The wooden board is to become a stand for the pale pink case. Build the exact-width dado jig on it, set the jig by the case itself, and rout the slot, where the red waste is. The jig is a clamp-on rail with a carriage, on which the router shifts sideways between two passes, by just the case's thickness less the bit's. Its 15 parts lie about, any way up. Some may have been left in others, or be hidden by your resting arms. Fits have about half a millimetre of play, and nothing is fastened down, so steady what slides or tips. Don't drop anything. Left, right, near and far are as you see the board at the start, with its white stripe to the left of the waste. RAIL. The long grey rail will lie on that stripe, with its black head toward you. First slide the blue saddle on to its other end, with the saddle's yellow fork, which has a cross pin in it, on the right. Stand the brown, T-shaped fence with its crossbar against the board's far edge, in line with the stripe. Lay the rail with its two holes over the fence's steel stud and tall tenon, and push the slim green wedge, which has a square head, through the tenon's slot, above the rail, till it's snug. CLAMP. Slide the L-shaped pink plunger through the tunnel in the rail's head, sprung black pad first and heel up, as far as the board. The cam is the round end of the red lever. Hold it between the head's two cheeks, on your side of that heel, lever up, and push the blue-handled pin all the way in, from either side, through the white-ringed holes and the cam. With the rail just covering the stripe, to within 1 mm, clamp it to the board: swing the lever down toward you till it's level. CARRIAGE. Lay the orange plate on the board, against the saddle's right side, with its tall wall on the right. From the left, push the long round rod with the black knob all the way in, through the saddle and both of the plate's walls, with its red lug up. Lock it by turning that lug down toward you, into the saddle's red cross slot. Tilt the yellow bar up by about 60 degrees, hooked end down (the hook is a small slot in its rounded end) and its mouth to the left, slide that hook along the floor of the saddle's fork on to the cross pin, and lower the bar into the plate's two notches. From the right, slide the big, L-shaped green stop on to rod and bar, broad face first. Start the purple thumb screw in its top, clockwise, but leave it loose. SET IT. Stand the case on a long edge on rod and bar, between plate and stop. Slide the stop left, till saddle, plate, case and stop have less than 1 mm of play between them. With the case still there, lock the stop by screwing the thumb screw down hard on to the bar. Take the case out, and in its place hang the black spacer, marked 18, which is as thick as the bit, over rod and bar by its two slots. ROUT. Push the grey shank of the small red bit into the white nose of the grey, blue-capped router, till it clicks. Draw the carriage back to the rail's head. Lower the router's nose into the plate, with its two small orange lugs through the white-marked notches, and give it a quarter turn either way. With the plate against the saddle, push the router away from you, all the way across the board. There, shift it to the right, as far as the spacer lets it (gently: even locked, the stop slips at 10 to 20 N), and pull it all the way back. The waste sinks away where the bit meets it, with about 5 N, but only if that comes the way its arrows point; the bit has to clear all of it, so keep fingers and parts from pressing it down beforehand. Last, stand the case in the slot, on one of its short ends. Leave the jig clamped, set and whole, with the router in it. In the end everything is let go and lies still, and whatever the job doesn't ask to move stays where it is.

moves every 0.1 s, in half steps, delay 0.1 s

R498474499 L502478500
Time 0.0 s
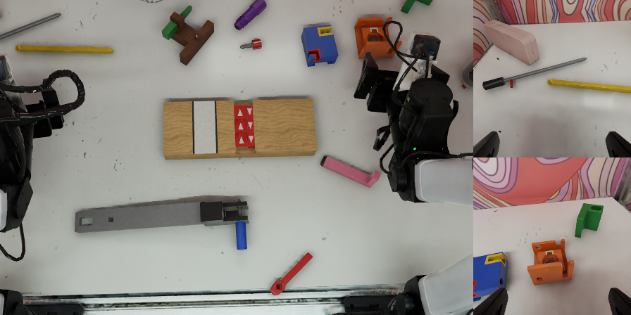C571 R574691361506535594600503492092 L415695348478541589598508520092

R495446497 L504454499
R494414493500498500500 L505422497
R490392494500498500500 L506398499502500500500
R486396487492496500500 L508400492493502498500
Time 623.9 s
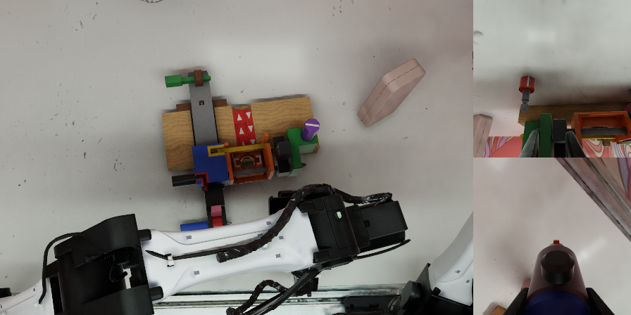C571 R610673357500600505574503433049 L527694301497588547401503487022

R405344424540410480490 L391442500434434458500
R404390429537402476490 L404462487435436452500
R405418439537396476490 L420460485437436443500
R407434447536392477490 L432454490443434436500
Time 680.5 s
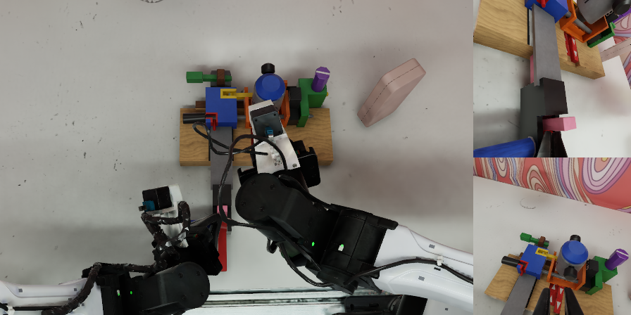C571 R514666321483545588594481528011 L499701294549549572574433495000

R484530537442440397494
R485534532437436404500
R485532530432432418500
R484532527430430426500
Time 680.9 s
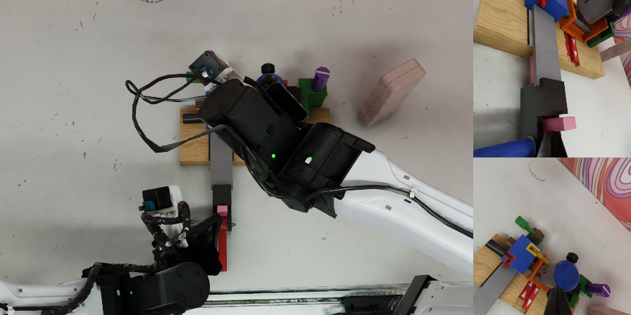C571 R509664333490569571569453555000 L499701294549549572574433495000

R487538522427430440500
R489544515427430448500
R492556508426434460500
R491562506426436469500
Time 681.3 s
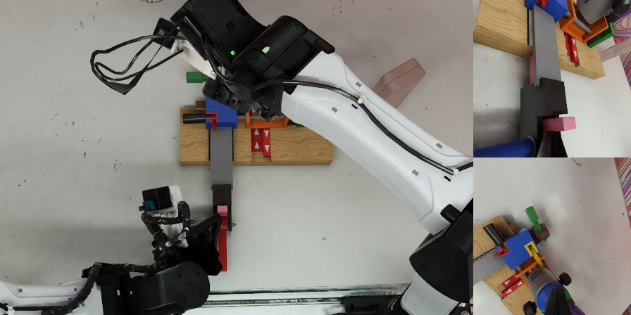C571 R504665343495586550540456580000 L499701294550549572574433495000

R489594507429440478500
R487622507429442487500
R494642493442456490500
R496642484455468494500
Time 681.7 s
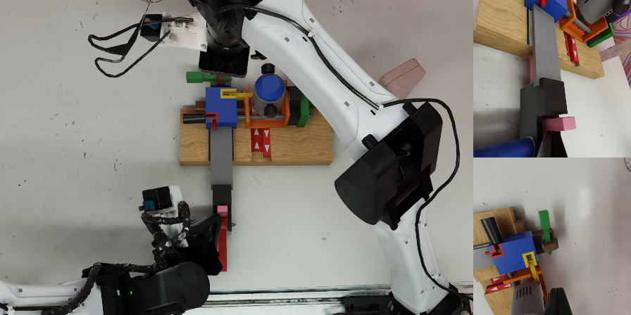C571 R499679352496598521510479597000 L499701294550549572574433495000

R500592473471480499500
R495544481483488504500
R491518490489494507500
R495514487491496504500
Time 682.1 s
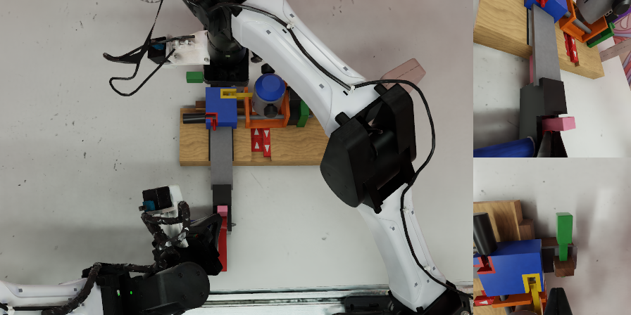C571 R500692352498600509501491600000 L499701294550549572574432495000

R498516484488496503500
R500516482488496503500
R500514484490498500500
R501512487492500500500
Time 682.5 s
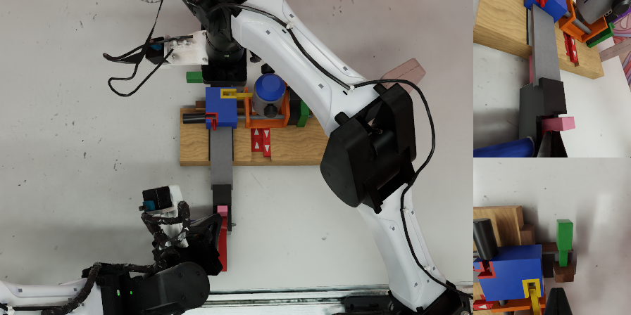C571 R499692351496600508499492600000 L499701294550549572573432495000

R502506491
R503506495
R503504495
R503504497
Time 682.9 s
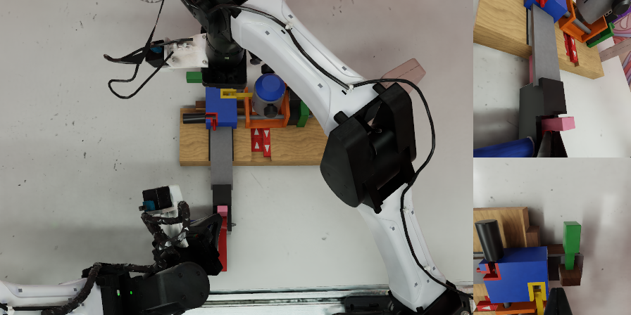C571 R499693350495600506499494600000 L499701294550549572573432495000

hold
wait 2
R502506501
R502510501
R502514501
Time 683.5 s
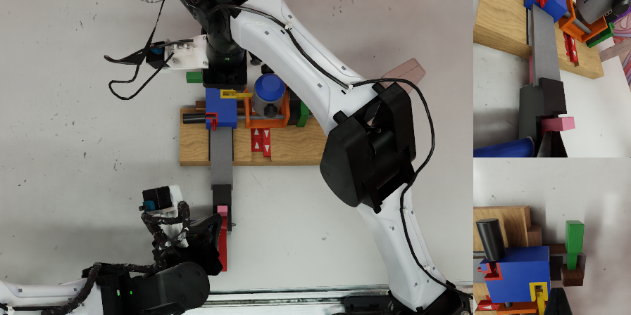C571 R499694349496600505499495600000 L499701294550549572573432495000

R499516504
R498514507
R496512509
R494508510
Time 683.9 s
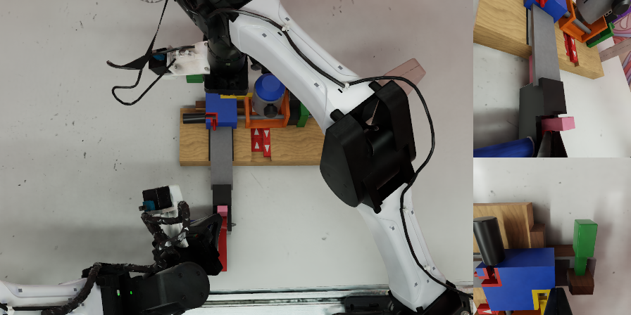C571 R500697348497600503499497600000 L499701294550549572573432495000

R498514509
R498520507
R498522509
R498522507
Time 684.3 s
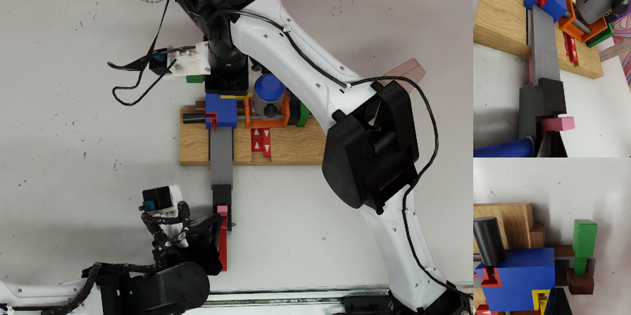C571 R500697348496600504499496600000 L499701294550549572573432495000

R498522507
R498522507
R498522507
R498522509
